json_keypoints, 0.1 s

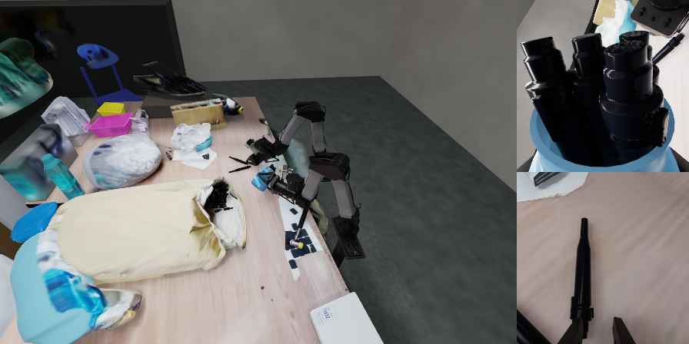R 409 -309 27, 66 -46 -60, -63 -77 -10, 26. L 353 -64 110, 73 -68 -4, -31 -29 -91, 83. Camera 461 783 954, -7 -73 -68, -100 9 0
{"right": {"points": [329.4, -254.4, 98.8, 422.9, -291.3, 29.3, 394.1, -326.8, 24.7]}, "left": {"points": [264.8, 17.3, 114.7, 336.6, -78.9, 63.2, 368.9, -49.5, 156.7]}}

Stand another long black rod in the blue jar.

{"right": {"points": [333.1, -255.7, 90.8, 433.2, -282.1, 26.0, 406.8, -318.1, 16.0]}, "left": {"points": [264.5, 17.5, 114.7, 342.8, -72.8, 82.0, 362.2, -55.0, 138.0]}}
